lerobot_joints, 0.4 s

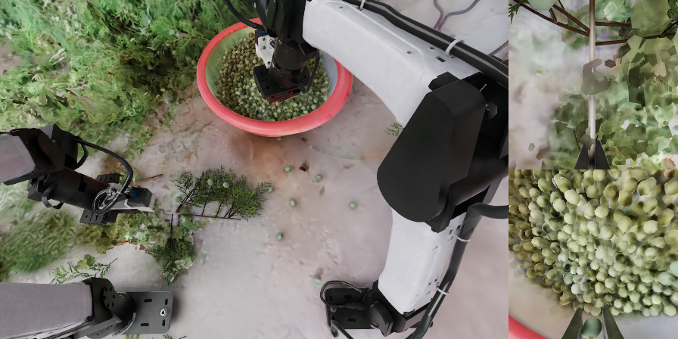R joints 24 122 112 -68 1 4, 419 -61 131, 18 8 -98, 35 -94 -1, 15. L joints 20 93 44 -53 22 118, 201 253 24, -6 -42 -91, -99 10 2, 3. Camera 57 -3 571, 40 -2 -92, -2 -100 2
{"right_j1.pos": 24.4, "right_j2.pos": 122.4, "right_j3.pos": 111.6, "right_j4.pos": -68.2, "right_j5.pos": 1.0, "right_j6.pos": 3.9, "right_grip.pos": 16, "left_j1.pos": 19.6, "left_j2.pos": 92.9, "left_j3.pos": 43.6, "left_j4.pos": -53.5, "left_j5.pos": 22.5, "left_j6.pos": 117.9, "left_grip.pos": 3}

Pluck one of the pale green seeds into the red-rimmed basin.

{"right_j1.pos": 24.1, "right_j2.pos": 124.3, "right_j3.pos": 108.7, "right_j4.pos": -66.1, "right_j5.pos": 1.3, "right_j6.pos": 3.5, "right_grip.pos": 12, "left_j1.pos": 19.6, "left_j2.pos": 92.9, "left_j3.pos": 43.6, "left_j4.pos": -53.5, "left_j5.pos": 22.5, "left_j6.pos": 117.9, "left_grip.pos": 0}
